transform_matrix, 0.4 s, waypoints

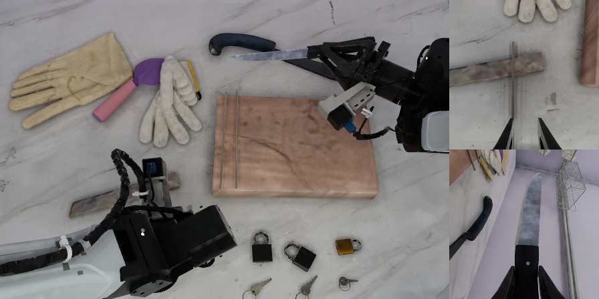R 467 -190 146, 56 83 -5, -12 15 98, 26. L 206 87 53, 58 7 -81, 12 -99 -1, 25. Camera -1 1 723, 44 -2 -90, -1 -100 2
right matrix: -0.821 -0.122 0.558 0.467 0.541 0.145 0.828 -0.190 -0.182 0.982 -0.053 0.146; gripper: 0.026
left matrix: 0.805 0.115 0.582 0.206 0.088 -0.993 0.075 0.087 0.587 -0.009 -0.810 0.053; gripper: 0.025

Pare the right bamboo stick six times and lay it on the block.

right matrix: -0.821 -0.121 0.558 0.467 0.541 0.145 0.828 -0.190 -0.181 0.982 -0.053 0.146; gripper: 0.000
left matrix: 0.817 0.128 0.562 0.189 0.100 -0.992 0.081 0.103 0.567 -0.010 -0.823 0.046
